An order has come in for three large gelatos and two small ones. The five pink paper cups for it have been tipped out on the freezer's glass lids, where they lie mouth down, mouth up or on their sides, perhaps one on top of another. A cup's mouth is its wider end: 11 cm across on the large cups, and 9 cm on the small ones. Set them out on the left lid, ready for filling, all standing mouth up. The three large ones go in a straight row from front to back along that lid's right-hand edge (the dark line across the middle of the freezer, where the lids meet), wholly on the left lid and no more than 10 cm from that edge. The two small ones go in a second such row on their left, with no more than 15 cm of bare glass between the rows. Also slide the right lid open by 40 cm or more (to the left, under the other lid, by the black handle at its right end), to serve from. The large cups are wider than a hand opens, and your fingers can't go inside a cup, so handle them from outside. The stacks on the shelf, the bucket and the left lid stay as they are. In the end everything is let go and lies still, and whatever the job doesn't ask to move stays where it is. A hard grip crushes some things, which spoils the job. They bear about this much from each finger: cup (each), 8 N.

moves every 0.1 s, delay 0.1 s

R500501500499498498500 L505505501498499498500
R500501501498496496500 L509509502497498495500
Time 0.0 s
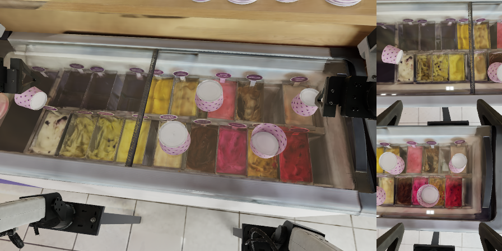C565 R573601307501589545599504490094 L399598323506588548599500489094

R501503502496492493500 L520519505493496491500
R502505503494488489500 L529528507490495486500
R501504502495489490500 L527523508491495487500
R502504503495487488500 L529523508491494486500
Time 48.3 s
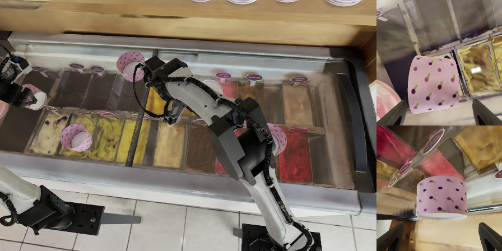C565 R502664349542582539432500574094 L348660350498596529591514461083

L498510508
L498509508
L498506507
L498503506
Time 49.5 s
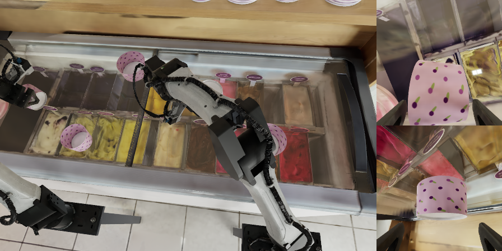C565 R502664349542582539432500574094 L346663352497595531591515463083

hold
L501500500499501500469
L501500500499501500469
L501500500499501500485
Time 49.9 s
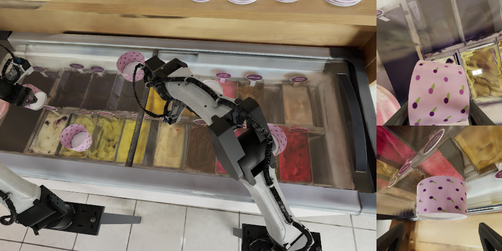C565 R502664349542582539432500574094 L346664352496595531591516463054

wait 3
L501497500
L500494500
L500486501
L500479501
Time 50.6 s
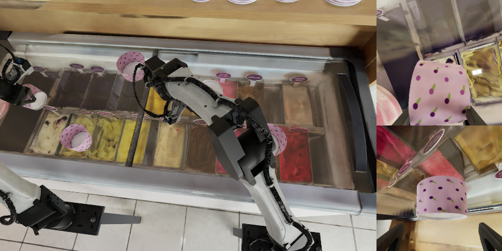C565 R502664349542582539432500574094 L346663352497595530591515463054

L500473501
L501471500
L502476498
L502479497
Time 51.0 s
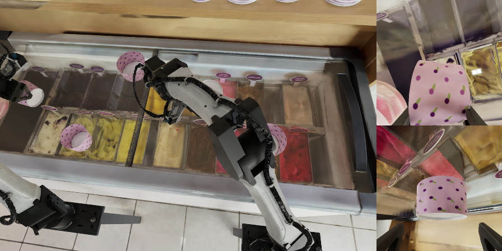C565 R502664349542582539432500574094 L346658353497595530592515463054

L502483497
L501484499
L500484500
L500484501503500502500
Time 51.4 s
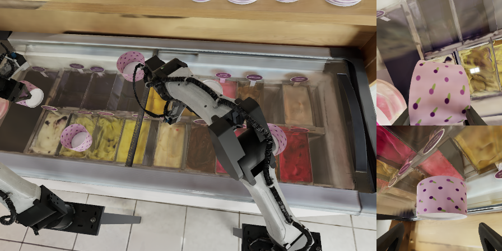C565 R502664349542582539432500574094 L346658352498596528592513462054

L500484501503500502500
L500484501503500502500
L500485501503500502500
L500485501503500502500
L499487501503500502500
L499492501
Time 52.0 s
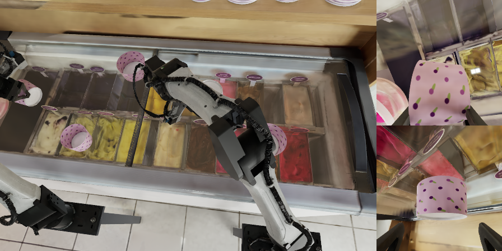C565 R502664349542582539432500574094 L346655352497595531591515463054

hold
L500502500
L500502500
L500502500
L500502500
L500502500
L500502500
hold
L500502500
L500502500
L506502501498501502500
L513502501496501505500
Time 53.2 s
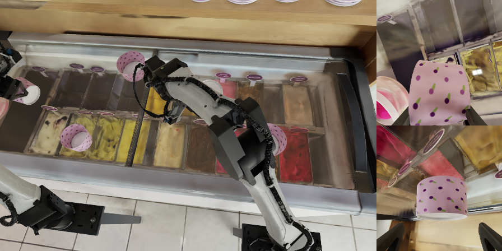C565 R502664349542582539432500574094 L346654352496595531591516463054

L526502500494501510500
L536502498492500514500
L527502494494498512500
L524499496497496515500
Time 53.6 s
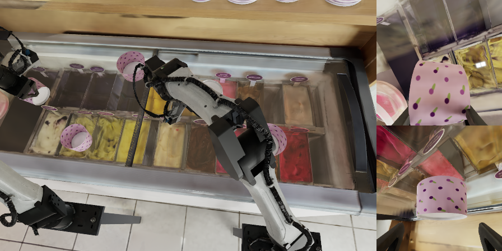C565 R502664349542582539432500574094 L360655353489596524586521454054

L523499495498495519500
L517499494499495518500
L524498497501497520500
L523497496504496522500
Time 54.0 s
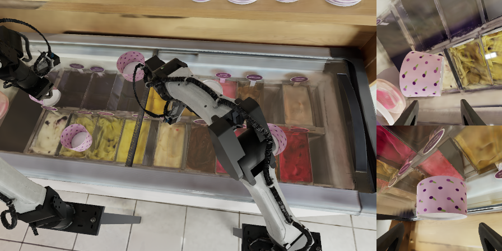C565 R502664349542582539432500574094 L370655352474594520581533452053

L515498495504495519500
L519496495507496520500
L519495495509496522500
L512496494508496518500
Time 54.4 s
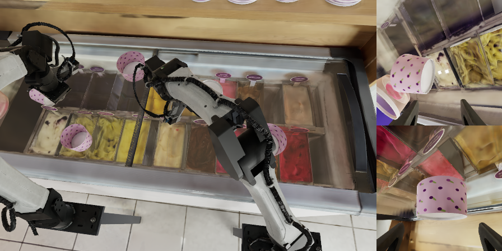C565 R502664349542582539432500574094 L380656349457588522572548450053

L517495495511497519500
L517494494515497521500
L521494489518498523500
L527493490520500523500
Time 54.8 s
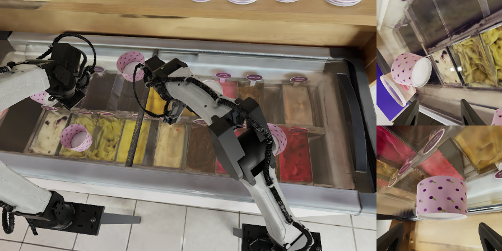C565 R502664349542582539432500574094 L391657345444577530559563450053

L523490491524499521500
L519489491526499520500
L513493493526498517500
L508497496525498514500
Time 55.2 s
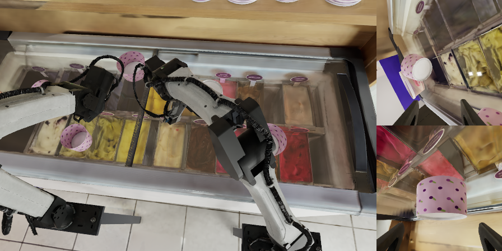C565 R502664349542582539432500574094 L401658340434559546542580457053

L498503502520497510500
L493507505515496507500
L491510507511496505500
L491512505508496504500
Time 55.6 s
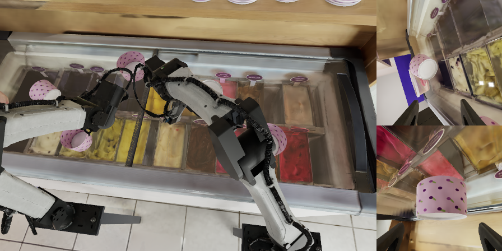C565 R502664349542582539432500574094 L403659341431548554537587469053

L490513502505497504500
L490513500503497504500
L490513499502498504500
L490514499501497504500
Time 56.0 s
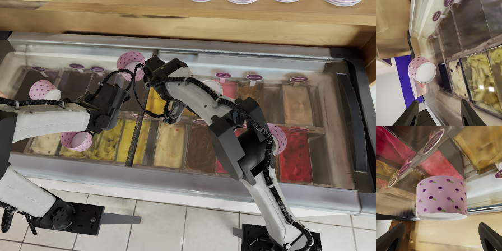C565 R502664349542582539432500574094 L403662342431547556538588472053

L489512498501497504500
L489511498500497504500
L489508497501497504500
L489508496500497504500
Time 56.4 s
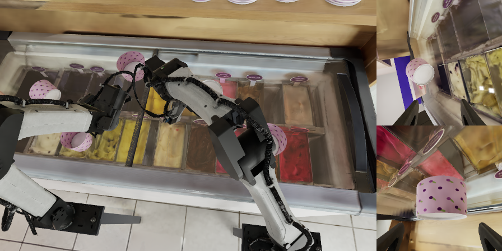C565 R502664349542582539432500574094 L403664343432546556538589473053

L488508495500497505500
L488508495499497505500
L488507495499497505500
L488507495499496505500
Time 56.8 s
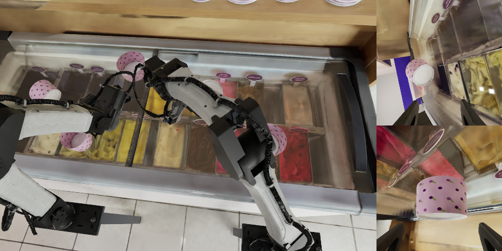C565 R502664349542582539432500574094 L403664343431546556537589473053

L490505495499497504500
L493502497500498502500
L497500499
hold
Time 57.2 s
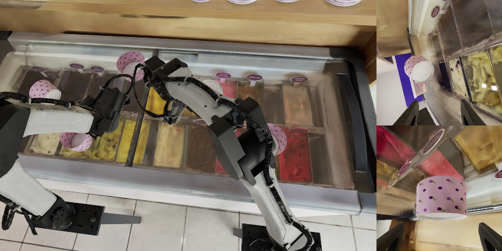C565 R502664349542582539432500574094 L400666341428544554535590473053

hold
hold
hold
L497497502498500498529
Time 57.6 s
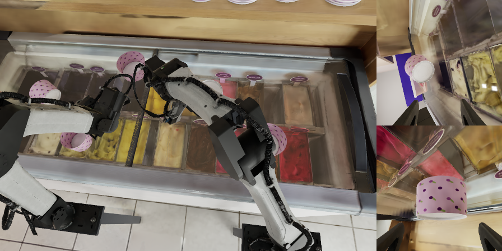C565 R502664349542582539432500574094 L400666341428544554535590474053

L494494503496499496529
L488487507490499491515
L485479512486500486500
L483472515484501481500
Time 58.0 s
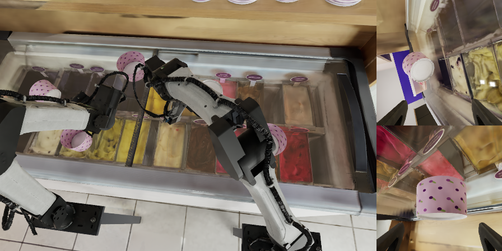C565 R502664349542582539432500574094 L395664343428550548539587470081

L482472513482502479500
L482480507479504476500
L483486503478505474500
L483489500480506472500
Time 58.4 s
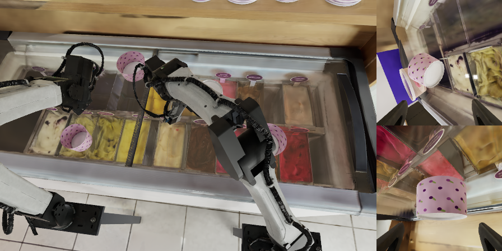C565 R502664349542582539432500574094 L384655350437568537557573462081

L484489501483506470500
L485493500486507469500
L486498501488507468500
L488506499490508467500
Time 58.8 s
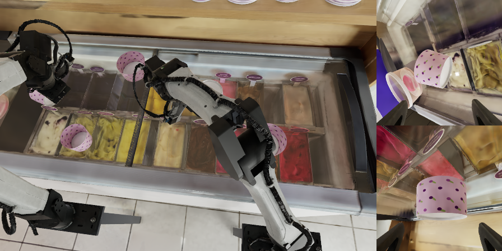C565 R502664349542582539432500574094 L371649352455584529573554458081

L492508499493509468500
L501506499496509473500
L506503501499509476500
L508502503501509478500
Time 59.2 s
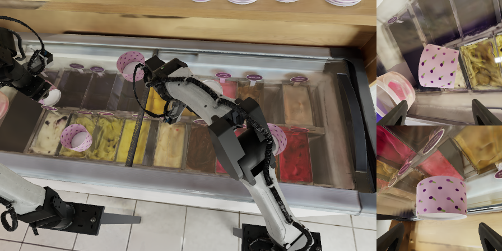C565 R502664349542582539432500574094 L362651352474593526582536456081

L507501504502507480500
L506500504502506483500
L508499504503506484500
L511498505503506487500
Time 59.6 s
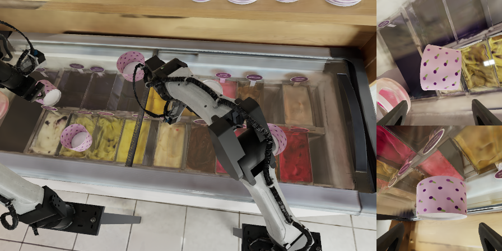C565 R502664349542582539432500574094 L359653352485595527585527455081

L509497504503505487500
L508497505503505487500
L506497505503505487500
L508497504503504488500
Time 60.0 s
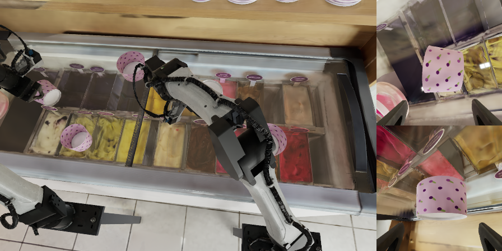C565 R502664349542582539432500574094 L357653353490595529586523455081

L512497504502504490500
L514496504502504491500
L514495504501504492500
L514495504501504492500
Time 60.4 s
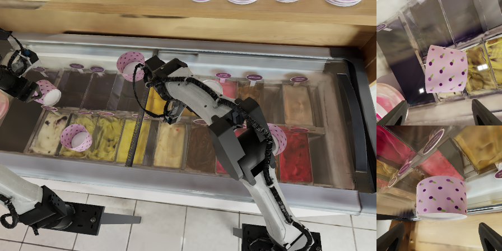C565 R502664349542582539432500574094 L356654353493595530587521455081

L514495504501504492500
L512497502501504493500
L510499501501503495500
L507500500501502497500
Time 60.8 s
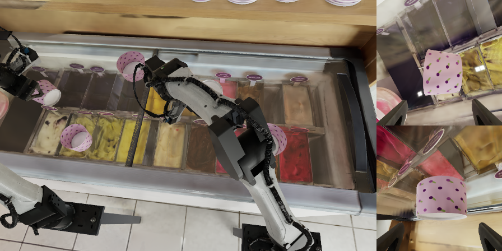C565 R502664349542582539432500574094 L358652353498595530586517453081

L504500501
hold
hold
hold
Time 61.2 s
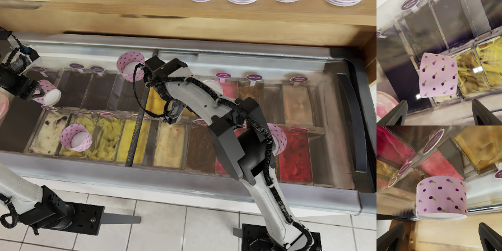C565 R502664349542582539432500574094 L360652354500595531586516452081

hold
L499505501
L499510502499501500500
L499517503499502500500
L499522504
L499522505500503501500
L499518506
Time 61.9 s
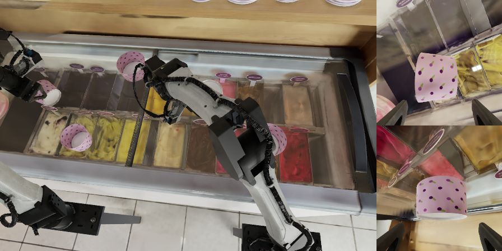C565 R502664349542582539432500574094 L360657353502596529586514450081

L498514507
L498513508
L498514507
L499515506
